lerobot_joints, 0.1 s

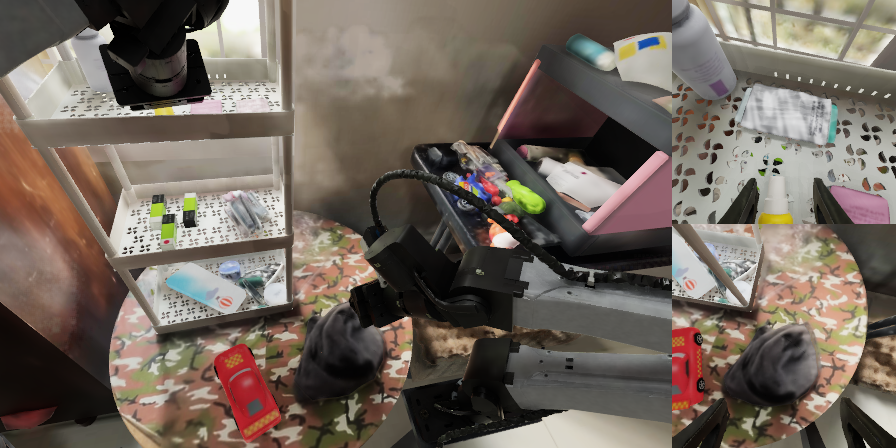R joints 47 50 25 -34 18 28, 185 -186 251, 54 14 -83, 24 -97 -1, 80. L joints -42 107 127 -78 -39 -46, 382 112 520, 72 20 -66, 27 -96 1, 40. Camera -89 -7 745, 66 -22 -72, -21 -97 10
{"right_j1.pos": 47.2, "right_j2.pos": 50.5, "right_j3.pos": 24.7, "right_j4.pos": -34.2, "right_j5.pos": 17.7, "right_j6.pos": 28.4, "right_grip.pos": 86, "left_j1.pos": -41.7, "left_j2.pos": 107.4, "left_j3.pos": 127.2, "left_j4.pos": -78.3, "left_j5.pos": -39.1, "left_j6.pos": -46.3, "left_grip.pos": 43}

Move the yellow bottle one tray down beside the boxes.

{"right_j1.pos": 47.2, "right_j2.pos": 50.5, "right_j3.pos": 24.7, "right_j4.pos": -34.2, "right_j5.pos": 17.7, "right_j6.pos": 28.4, "right_grip.pos": 86, "left_j1.pos": -39.4, "left_j2.pos": 110.1, "left_j3.pos": 133.3, "left_j4.pos": -84.5, "left_j5.pos": -33.3, "left_j6.pos": -47.1, "left_grip.pos": 44}
